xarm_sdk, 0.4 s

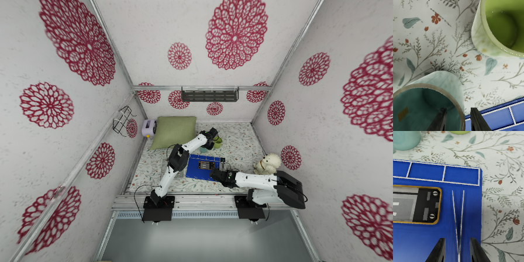R 198 -125 68, 67 -4 -74, -4 -100 2, 28. L 403 -41 75, 30 -12 -95, -50 -86 -5, 30. Camera -127 64 887, 66 -1 -75, -1 -100 1
right.set_servo_cartesian([197.5, -125.1, 67.5, 178.6, -42.3, -1.3])
right.set_gripper_position(255)
left.set_servo_cartesian([403.1, -41.1, 75.2, -176.7, -18.7, -31.3])
left.set_gripper_position(270)

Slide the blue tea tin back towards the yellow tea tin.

right.set_servo_cartesian([197.5, -125.0, 67.7, 178.7, -42.4, -1.4])
right.set_gripper_position(260)
left.set_servo_cartesian([403.3, -41.3, 78.1, -176.8, -19.1, -31.2])
left.set_gripper_position(242)
